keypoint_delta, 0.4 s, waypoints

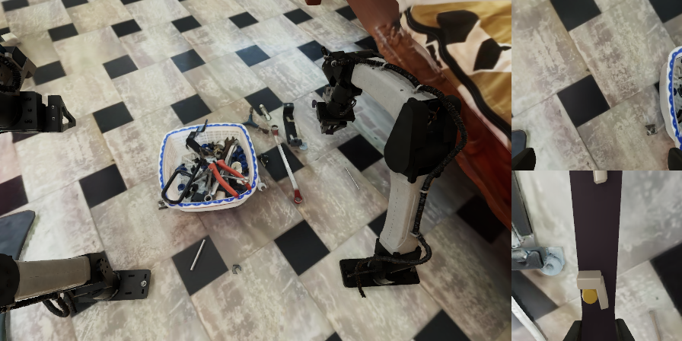R 244 614 507, -1 100 1, 100 1 1, 23. L -415 399 337, -4 88 48, 100 0 8, 94. Camera 715, 2 87 50, 100 -3 0

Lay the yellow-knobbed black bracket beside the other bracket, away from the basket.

R518541533524500491478499493 L500500500
